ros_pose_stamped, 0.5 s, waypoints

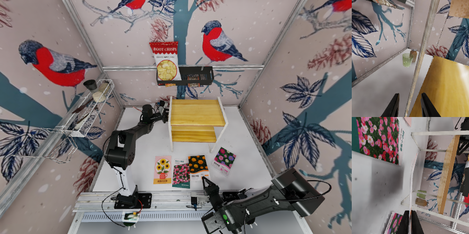R 86 -91 92, 88 31 -35, 32 12 94, 3. L 484 79 213, 40 -92 -7, -90 -40 15, 30. Camera -52 63 796, 65 0 -76, -1 -100 0
right_pose: {position: {x: 0.0861, y: -0.0908, z: 0.0920}, orientation: {x: 0.470, y: 0.672, z: 0.466, w: 0.332}}
right_gripper: {position: 0.0031}
left_pose: {position: {x: 0.4835, y: 0.0795, z: 0.2134}, orientation: {x: 0.641, y: -0.356, z: 0.539, w: 0.415}}
left_gripper: {position: 0.0295}

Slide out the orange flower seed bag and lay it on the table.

right_pose: {position: {x: 0.0918, y: -0.1149, z: 0.0640}, orientation: {x: 0.513, y: 0.655, z: 0.434, w: 0.346}}
right_gripper: {position: 0.0320}
left_pose: {position: {x: 0.4660, y: 0.1177, z: 0.2434}, orientation: {x: 0.595, y: -0.387, z: 0.586, w: 0.391}}
left_gripper: {position: 0.0451}
